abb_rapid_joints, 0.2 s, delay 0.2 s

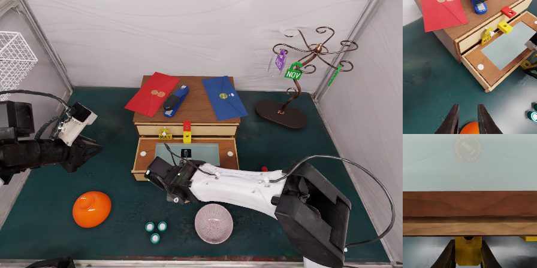R joints 60 114 78 -41 21 58, 257 23 36, 41 0 -91, 1 -100 0, 26. L joints 10 65 56 -45 32 37, 299 264 207, 58 -44 -68, -62 -79 -1, 21. Camera -20 -4 688, 61 -3 -79, 0 -100 3
T_ROB_R: MoveAbsJ [60.2,114.3,78.2,-41.3,20.6,57.9], vmax, fine, tool0;
T_ROB_R: g_MoveTo 26.0;
T_ROB_L: MoveAbsJ [9.7,65.0,56.5,-44.6,32.4,37.1], vmax, fine, tool0;
T_ROB_L: g_MoveTo 20.7;

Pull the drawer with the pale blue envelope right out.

T_ROB_R: MoveAbsJ [61.5,113.1,78.5,-48.0,12.6,60.0], vmax, fine, tool0;
T_ROB_R: g_MoveTo 15.8;
T_ROB_L: MoveAbsJ [10.4,63.5,54.5,-45.3,35.8,39.3], vmax, fine, tool0;
T_ROB_L: g_MoveTo 19.7;
